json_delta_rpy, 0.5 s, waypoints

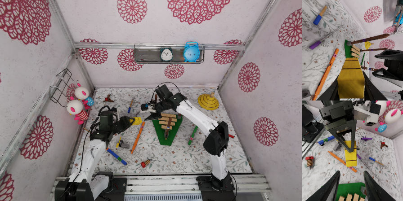R 334 99 220, -5 75 -65, 95 24 20, 54. L 311 185 184, 59 -62 -52, 6 -61 79, 43. Camera -93 83 909, 62 -3 -79, -2 -100 2

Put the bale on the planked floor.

{"right": {"position": {"x": -5.5, "y": 9.3, "z": -1.5}, "rotation": {"roll": 1.6, "pitch": 1.0, "yaw": 2.6}}, "left": {"position": {"x": 1.4, "y": -7.3, "z": 9.9}, "rotation": {"roll": -1.1, "pitch": -2.5, "yaw": -1.7}, "grip": 0.00}}
